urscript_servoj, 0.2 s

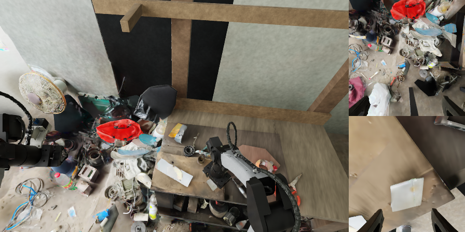R joints 12 101 65 -54 -1 63, 295 -242 45, -1 1 -100, -77 -64 0, 63. L joints 13 77 98 -83 6 12, 277 354 310, 48 0 -88, -1 -100 0, 93. Camera -41 -60 874, 66 -1 -75, -1 -100 0
servoj([0.2124, 1.7627, 1.1352, -0.9490, -0.0171, 1.0922]) # right
rq_move(83) # right
servoj([0.2228, 1.3364, 1.7043, -1.4500, 0.1105, 0.2054]) # left
rq_move(0) # left

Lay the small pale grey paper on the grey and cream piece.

servoj([0.2096, 1.7809, 1.1446, -0.9483, -0.0022, 1.0978]) # right
rq_move(82) # right
